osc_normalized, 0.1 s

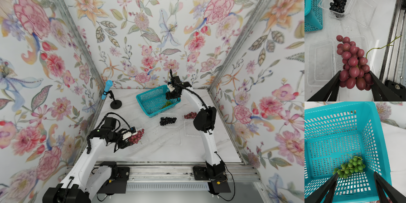R 547 -106 128, 42 17 -89, 32 -95 -3, 77. L 181 204 111, 19 -56 -81, -94 -34 1, 61. Camera -58 59 797, 64 0 -77, 0 -100 0

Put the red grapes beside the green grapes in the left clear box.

[0.018, 0.008, -0.053, 0.000, 0.000, 0.000, -0.51, 0.001, 0.001, -0.019, 0.003, 0.001, 0.006, -0.17]
